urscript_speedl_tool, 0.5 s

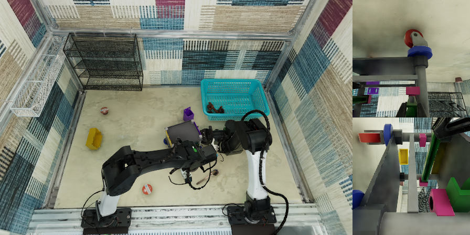R 97 904 513, -100 0 -7, 0 -100 1, 6. L 19 860 413, -25 75 61, -94 -3 -35, 11. Camera 982, 1 82 57, 100 -1 0

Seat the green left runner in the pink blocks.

speedl(in_tool([0.001, 0.000, 0.000, 0.00, 0.01, 0.00]), a=5) # right
rq_move(255) # right
speedl(in_tool([0.011, -0.002, 0.012, 0.00, -0.15, -0.05]), a=5) # left
rq_move(255) # left
